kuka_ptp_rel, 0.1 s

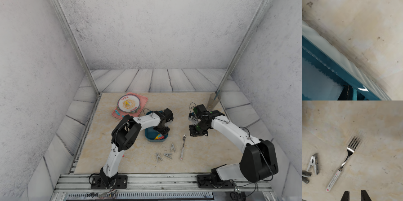R joints 17 81 59 -60 -8 6, 244 -204 119, 10 18 -98, 19 -97 -16, 16. L joints -46 124 89 -43 4 0, 308 -23 27, 11 -19 -98, -72 -69 6, 20. Camera -139 59 879, 67 0 -74, 0 -100 -1

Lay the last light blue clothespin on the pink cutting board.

R: GRIP(15.0)
L: PTP_REL {A1 0.04, A2 -0.07, A3 0.09, A4 -0.17, A5 0.01, A6 0.04}
L: GRIP(20.4)
